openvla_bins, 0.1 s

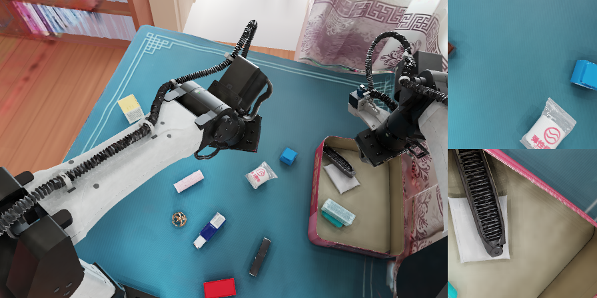R 317 7 633, 9 34 94, 91 -42 6, 46. L 38 -26 628, 29 10 95, 95 12 -30, 50. Camera 699, 0 -42 -91

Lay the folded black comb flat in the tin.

125 127 130 128 124 122 124 117 130 128 121 128 120 139
